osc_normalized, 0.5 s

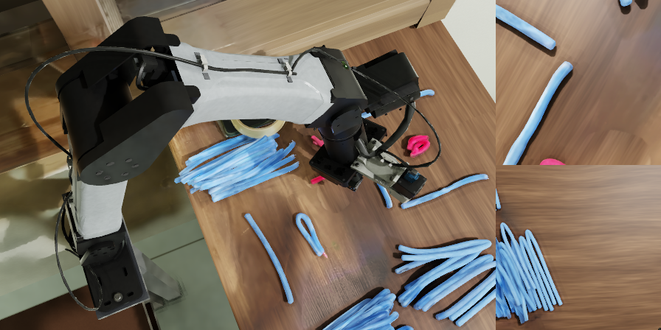R 280 -272 313, 48 -3 -88, -3 -100 1, 92. L 402 157 60, 24 -32 -92, -88 -47 -6, 33. Camera 154 4 758, 13 32 -94, 92 -38 0

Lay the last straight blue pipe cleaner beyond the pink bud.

[0.000, 0.000, 0.000, 0.000, 0.000, 0.000, -1.00, -0.235, 0.123, -0.014, -0.045, -0.017, 0.566, 0.26]
